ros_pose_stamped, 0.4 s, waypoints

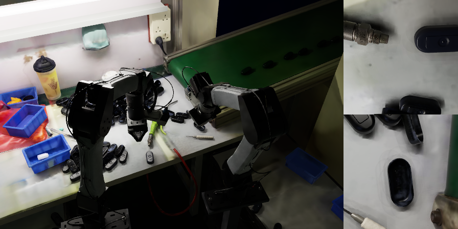R 299 -206 91, 48 -8 -87, 28 -93 24, 17. L 278 45 95, -1 1 -100, -100 9 1, 56. Camera -576 127 935, 73 -18 -66, -24 -97 0
right_pose: {position: {x: 0.2992, y: -0.2060, z: 0.0907}, orientation: {x: 0.953, y: 0.170, z: 0.237, w: 0.085}}
right_gripper: {position: 0.0170}
left_pose: {position: {x: 0.2779, y: 0.0445, z: 0.0952}, orientation: {x: -0.673, y: 0.739, z: 0.005, w: 0.000}}
left_gripper: {position: 0.0563}

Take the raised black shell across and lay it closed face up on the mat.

right_pose: {position: {x: 0.3281, y: -0.2014, z: 0.0559}, orientation: {x: 0.953, y: 0.170, z: 0.238, w: 0.085}}
right_gripper: {position: 0.0225}
left_pose: {position: {x: 0.2826, y: 0.0430, z: 0.0522}, orientation: {x: -0.674, y: 0.739, z: 0.003, w: 0.000}}
left_gripper: {position: 0.0524}
